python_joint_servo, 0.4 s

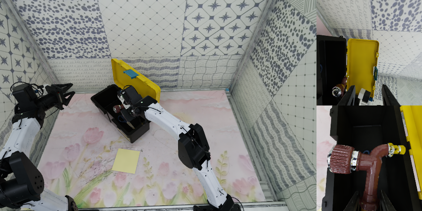R joints 41 131 124 -45 2 1, 447 89 167, 48 38 -79, 64 -77 1, 29. L joints 19 91 75 -3 48 -76, 476 340 316, 84 -50 -22, 20 -9 97, 41. Camera -103 -47 893, 63 -2 -78, -3 -100 0
right.servo_j([0.724, 2.284, 2.167, -0.793, 0.041, 0.016])
right.gripper.move(0.029)
left.servo_j([0.335, 1.588, 1.314, -0.048, 0.840, -1.329])
left.gripper.move(0.041)

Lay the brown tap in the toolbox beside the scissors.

right.servo_j([0.692, 2.430, 2.426, -0.879, -0.027, -0.051])
right.gripper.move(0.000)
